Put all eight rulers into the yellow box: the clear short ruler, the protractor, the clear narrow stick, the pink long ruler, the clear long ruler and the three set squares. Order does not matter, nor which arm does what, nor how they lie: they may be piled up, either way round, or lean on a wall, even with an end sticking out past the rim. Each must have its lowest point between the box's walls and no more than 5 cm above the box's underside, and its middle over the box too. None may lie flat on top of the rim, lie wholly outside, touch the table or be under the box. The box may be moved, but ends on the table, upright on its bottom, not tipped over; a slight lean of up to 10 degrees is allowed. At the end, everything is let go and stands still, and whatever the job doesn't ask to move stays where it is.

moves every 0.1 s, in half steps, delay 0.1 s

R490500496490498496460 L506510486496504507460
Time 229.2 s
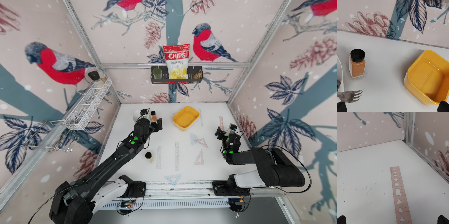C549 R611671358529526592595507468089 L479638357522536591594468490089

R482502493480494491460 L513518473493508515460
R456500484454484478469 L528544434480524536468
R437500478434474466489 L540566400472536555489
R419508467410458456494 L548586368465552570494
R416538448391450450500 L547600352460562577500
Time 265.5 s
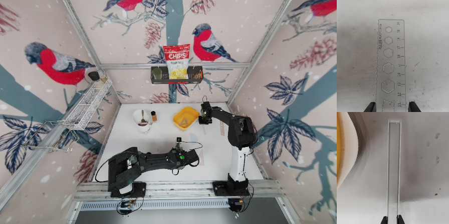C549 R578694387501597524600499499010 L518685320503580559600499496030

R497422523520502503500
R495426521520500503500
R497434520517500503500
R498454516513502502500
R500480508506502500500
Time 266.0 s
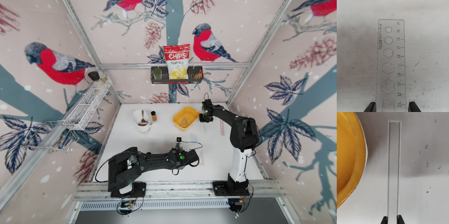C549 R578684389500595532600501499010 L518685320503580559600499496030

hold
R503510497
R503510497
R503510497
R503510497
R503510497
R503510497
R501510499
R500510497
R500510497
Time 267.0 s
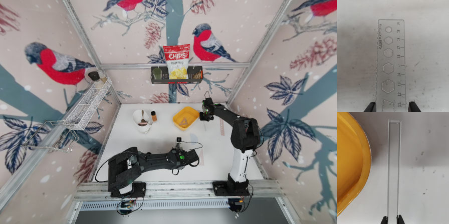C549 R578683390500595533600501499010 L518685320503580559600499496030

R501500499
R501490499
R487462501499506504500
R474436508500512508500
R436424520500530520500
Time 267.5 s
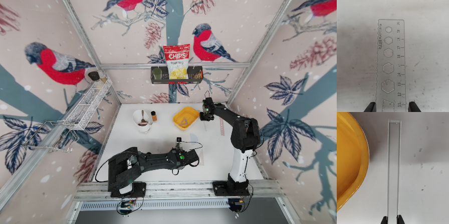C549 R578680390500595532600501496010 L518685320503580559600499496030

R399434519495544530500
R367474515487560541500
R353510506476570548500
R373544500472568546500
R395560498474564542500
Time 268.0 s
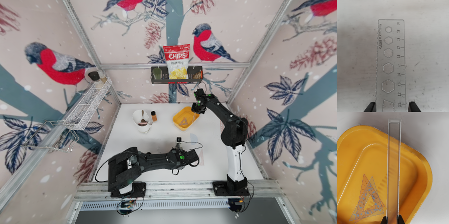C549 R554669398490593535591523465010 L518685320503580559600499496030

R437576492478548529500
R462582492485532520500
R479582498493518513500
R483586503498508510500
R481564507503504509500
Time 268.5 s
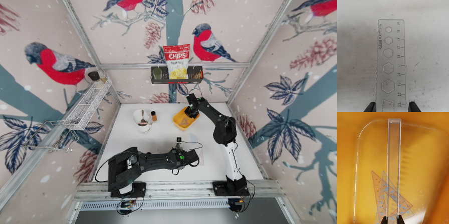C549 R548685395488596526579525444010 L518685320503580559600499496030

R481544510504500507500
R481520512507498507514
R483512511506498506514
R486514503501498504509
R487512498
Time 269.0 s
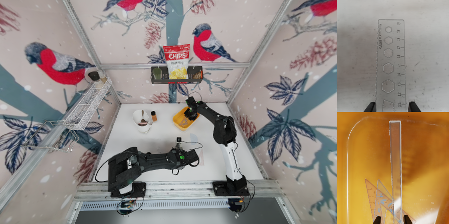C549 R548689397487595529577528443023 L518685320503580559600499496030

R489512497
R489514497
R490512496
R490510496
R494500494
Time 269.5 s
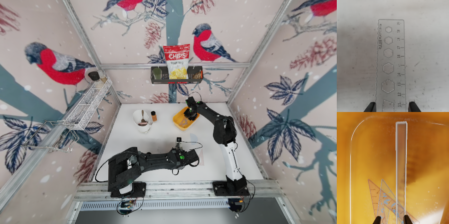C549 R547689397486594530577530444023 L518685320503580559600499496030

R497490497
R501458499 L505490514500504500490
R501428499 L509480527500508500490
R511402500499498499533 L521452565501518501490
R520392495500498497533 L535426600501528501490
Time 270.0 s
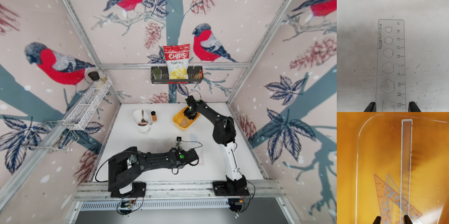C549 R546684398485594530577530444030 L518684322502580559600501495030

R561420480495492491518 L550416630504540501490
R598450469489488486500 L553426641503550506490
R641470462486482480500 L555464641503556511490
R672458465492480480500 L560492640504560513490
R679444467499476482500 L564506638505562511490
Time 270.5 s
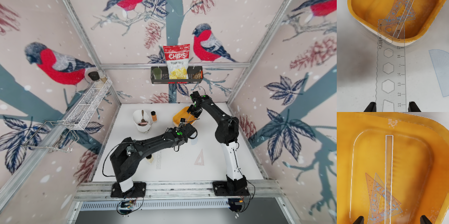C549 R558678395489597523581523446055 L524669350512578562597502478030

R672440471503470483500 L570504641508562509490
R662458472505466482500 L574494648513562504490
R656482472502464482500 L574490651516562502490
R656514472502464482500 L571494648517560500490
R657530479502464482500 L568500646518558502490
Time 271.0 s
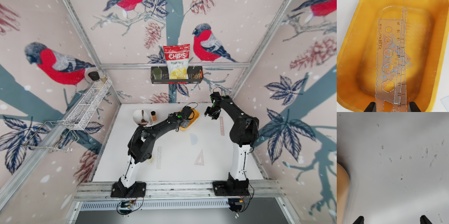C549 R592678389496599516589511455055 L533671381525576560586511450030

R652536484505464482500 L559522618514552503490
R643530496507464482500 L549540594511546503490
R607518502509470483500 L534570550504536504490
R579510504509474486500 L528586523501528501490
R545502504504482490500 L521588505500520500490
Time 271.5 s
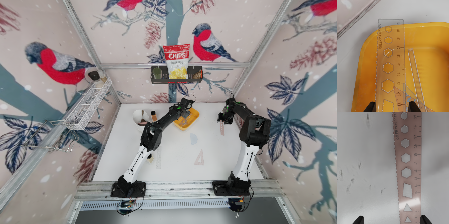C549 R620689384500599514595504468055 L540677403536572559573518434030

R521498505502486493500 L523580506503514494490
R511494503500492494500 L520564509503510492490
R513494502501496496500 L521548510504508490490
R513494502 L518528510504508490514
R511494500 L518514510504506490513
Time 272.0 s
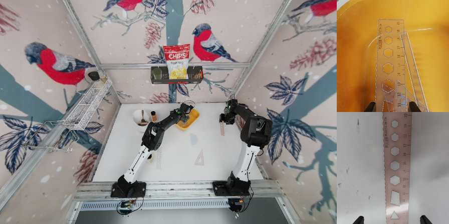C549 R622690385501599515596503474055 L541689402537574557569519430032

R508494500 L517510509503506492509
R506494500 L515512507502506493500
R506494500 L514514506502506493500
R503494500 L514514506502506493500
R501494501 L510512504500506494500
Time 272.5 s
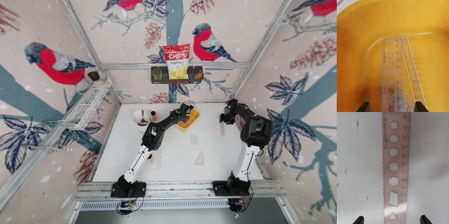C549 R623690385502599515597502475055 L542689403539572558569519430042

R501494501 L506510503
R501494501 L501494501
R501494501 L500478503503500497500
R501494501 L501446501
R501494501 L501418501507500496500
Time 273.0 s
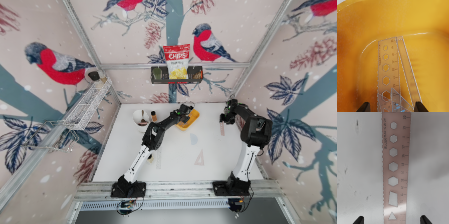C549 R623690385502599515597502475055 L543691403542571556568517428042

R500496500 L503386494507498496500
L503358489506498494500
L509348455501496496500
L513348424497494497500
L516378379489490500500
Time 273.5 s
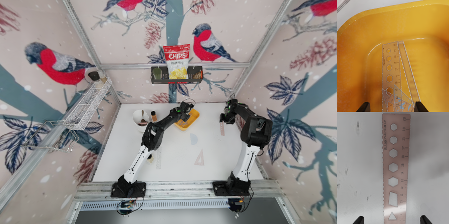C549 R623689385502599516597502475055 L543683402541572555568516428042

L523420342480488502500
L519458324473484507500
L513474326472482508500
L504472335474478508500
L497466339477474508500
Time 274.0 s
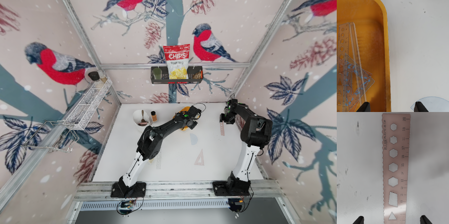C549 R623689385502599516597502475055 L551675371539581545568507427042

L496474340480474508500
L496486337481474507500
L494516339481472507500
L493538340480472508500
L493544354483472508500
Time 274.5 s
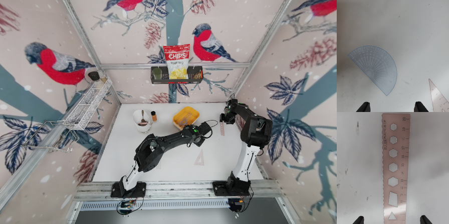C549 R623689385502599516597502475055 L555682334529590532574500433042

L495542368486472505500
L495522405491474503500
L493508438496478501500
L492494474503482500500
L486490497504486501500
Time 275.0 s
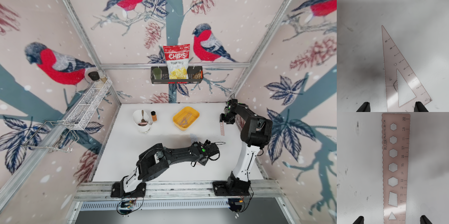C549 R623689385502599516597502475055 L557690313525593526579496439042

L483488503506488503500
L482488504506492506500
L483486503506494506500
L483488503506494506500
L483488503504496504500
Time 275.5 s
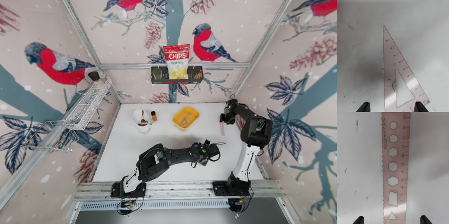C549 R623690385502599515597502475055 L557690314524593527582496442042

L484488501503496503500
L490488498
L496486499
L501484499
L504488499
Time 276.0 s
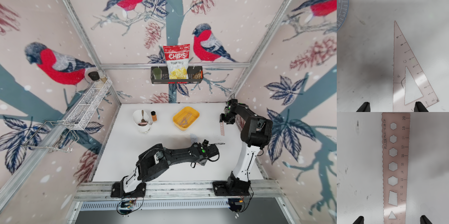C549 R623689385502599516597502475055 L554690314521593529583499444042

L503494497
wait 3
R503522500497500500500 L506518497500502503500
R506544500 L511534497500504503500
R507556502494502500500 L511548497
R506566503 L511560500
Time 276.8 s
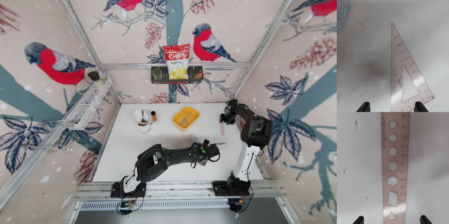C549 R623690385502599515597502475055 L555689314523593529582498444042

R506562506 L507568502498502507500
R503568503493500501500 L501572501497502508500
R501568499493500501500 L500564500497502508500
R501564499493500501500 L501556501497502506500
R499562493493500501500 L500554500
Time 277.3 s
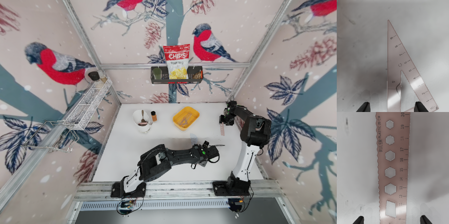C549 R624695385503599516597502474055 L556694314522593529582498443042

R499562493494500500500 L497558500499502504500
R499552493494500500500 L492560497498502507500
R500538497 L492560497498502507500
R501526504497500500468 L494546497497502506500
R501524504497500500468 L496534499
